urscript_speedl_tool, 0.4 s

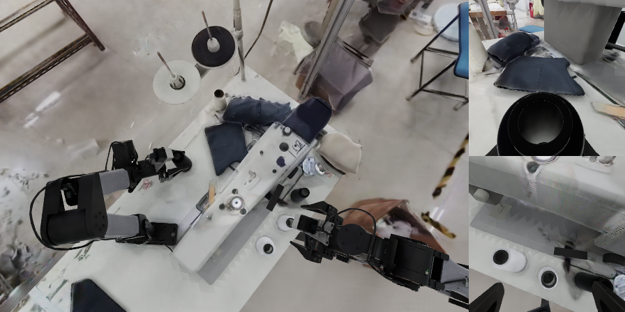R 153 687 -7, -67 69 27, 35 -2 93, 91. L -191 833 203, 91 29 30, 32 -2 -95, 50. Camera 890, -2 97 25, 100 2 0

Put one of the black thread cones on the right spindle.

speedl(in_tool([0.000, 0.000, 0.000, 0.00, 0.00, 0.00]), a=5) # right
rq_move(1) # right
speedl(in_tool([0.221, -0.015, -0.014, 0.31, 0.00, -0.07]), a=5) # left
rq_move(171) # left
